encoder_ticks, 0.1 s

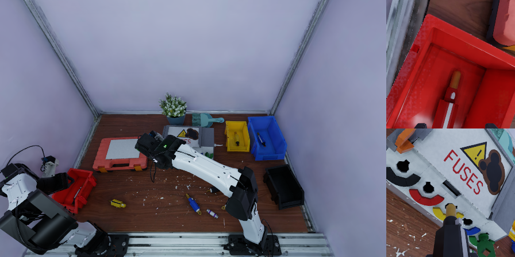R joints 61 113 116 -75 38 12, 299 12 230, 65 -10 -75, 48 -71 51, 26. L joints 56 80 57 -53 24 35, 214 493 116, 47 -5 -88, 25 -95 20, 45. Camera -117 -69 877, 64 1 -77, 0 -100 -1
2738,3337,3364,1199,2483,2183,26,2680,2957,2693,1446,2326,2447,45

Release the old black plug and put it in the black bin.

2678,3282,3341,1173,2452,2143,14,2704,2939,2791,1307,2331,2479,45
